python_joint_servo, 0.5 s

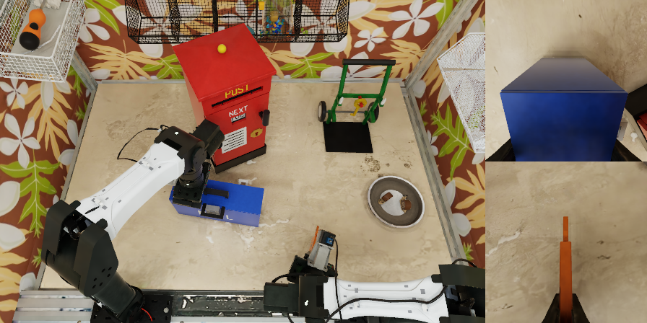R joints 85 79 36 -56 41 109, 125 -151 55, 64 -17 -75, -33 -94 -7, 9. L joints -31 101 83 -73 -5 -112, 279 151 116, 2 9 -100, 98 -17 0, 72. Camera -5 10 855, 45 2 -89, 1 -100 -2
right.servo_j([1.483, 1.384, 0.636, -0.969, 0.724, 1.907])
right.gripper.move(0.009)
left.servo_j([-0.542, 1.765, 1.448, -1.275, -0.093, -1.947])
left.gripper.move(0.072)

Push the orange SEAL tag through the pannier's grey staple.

right.servo_j([1.675, 1.395, 0.625, -0.452, 0.889, 1.970])
right.gripper.move(0.000)
left.gripper.move(0.031)
